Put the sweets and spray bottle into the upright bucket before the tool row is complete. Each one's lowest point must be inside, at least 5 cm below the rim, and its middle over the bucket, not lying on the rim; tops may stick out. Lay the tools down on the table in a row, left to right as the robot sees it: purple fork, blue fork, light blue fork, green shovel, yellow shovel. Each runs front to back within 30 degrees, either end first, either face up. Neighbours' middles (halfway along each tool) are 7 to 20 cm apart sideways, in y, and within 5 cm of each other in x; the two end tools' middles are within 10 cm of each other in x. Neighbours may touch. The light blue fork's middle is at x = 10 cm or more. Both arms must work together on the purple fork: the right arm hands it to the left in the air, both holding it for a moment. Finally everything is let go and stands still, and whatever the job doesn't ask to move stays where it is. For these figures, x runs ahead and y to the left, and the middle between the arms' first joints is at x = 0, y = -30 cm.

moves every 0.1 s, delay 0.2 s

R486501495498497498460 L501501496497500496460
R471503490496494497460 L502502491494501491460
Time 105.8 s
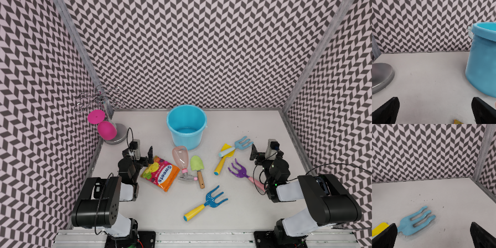C550 R595687376505513599600502495093 L446688375509516598600498491093

R459504485495491495460 L503503487491501488474
R472504488496495496460 L503503489493501489494
R475507488494496495460 L503509488490502488500
R473509486493496494475 L504514486488502487500
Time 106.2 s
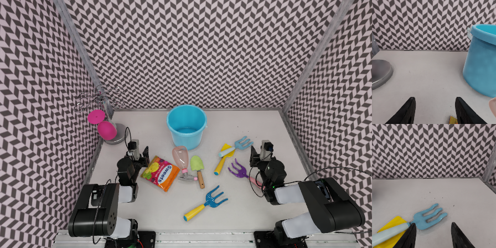C550 R586687374496514599600500504035 L446687373510518598599492491050

R463508483493493494492 L505512484487502485500
R475507487494496495500 L505508487490502488500
R477510488493497494500 L505511487489502487500
R474510487493497494500 L505512486488502486500
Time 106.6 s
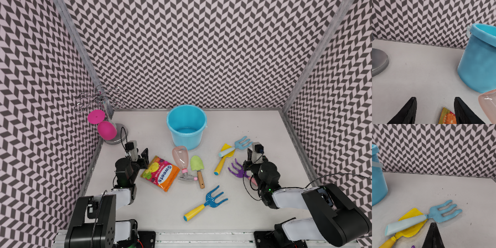C550 R573687369487519597599496514000 L447688370513525596597479492049

R464507485493494493500 L505510484488502485500
R475502491496497495500 L505506488491502488500
R476499493496497495500 L506507488490502488500
R472499492496497495500 L506509487489502486500
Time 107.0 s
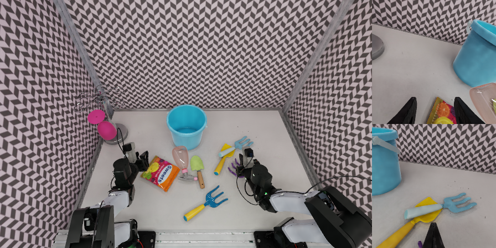C550 R564691364482526595597492521000 L447690366517532593595469494049

R462499488495494495500 L506506486489502485500
R473498492497496496500 L505502490492502488500
R475500493496497496500 L506502490492503487500
R472502492495497496500 L506502489491503486500
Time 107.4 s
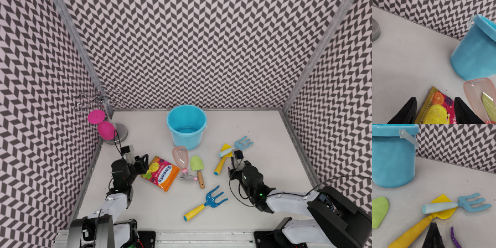C550 R552691360475532592594487530000 L448692362522539590590456497049

R460501490494494496500 L506499488491502485500
R472502493495497497500 L507496492494502488500
R473505494495497496500 L507495492493503488500
R471507493494496495500 L506496491492503486500
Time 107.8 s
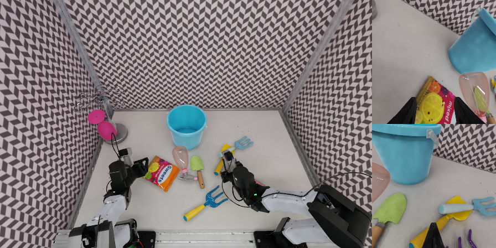C550 R543691358470535589592485537000 L449694359526543586585447501049

R460506492494494494500 L506496489491502485500
R470503494495496496500 L507495491494502488500
R471503495495496496500 L508496490493503488500
R469505495494496495500 L507496490493503486500
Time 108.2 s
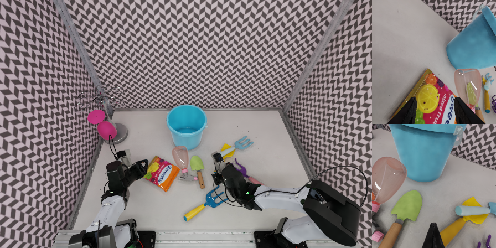C550 R533693355466541585588482544000 L449695356532547582578438505049

R459505495493493494500 L506496488491503485500
R469504495495495496500 L506494492494503488500
R470506496495495496500 L508493491494503487500
R466508496494494495500 L508494490493503486500
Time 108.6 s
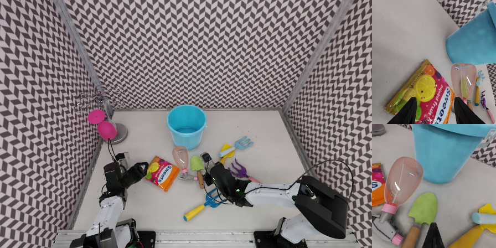C550 R522693354463546580584480550000 L450697352538550578571430511049

R455507497493492494500 L508494488492503485500
R466504496494493496500 L507493491494503488500
R467505497493493496500 L508493490494503487500
R466508499493492494500 L508494489493503486500
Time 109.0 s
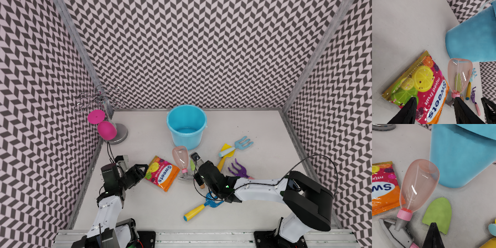C550 R511694354460551576580479556000 L451697349544551574562423516049

R455508501492490494500 L507494487492503484500
R466507498494492495500 L507493491494503488500
R468509496494491494500 L508494490494503487500
R465511497493491493500 L509495488493504486500
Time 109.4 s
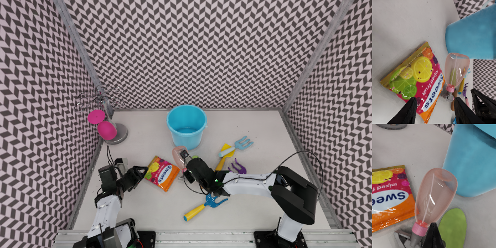C550 R500695356457557570576480562000 L452698346550551570554418522049

R456512500493489493500 L507496486491503484500
R467510498494491494500 L507495490493503487500
R473520495494492494500 L508495489494504487500
R477527494495493493500 L509495488494504486500
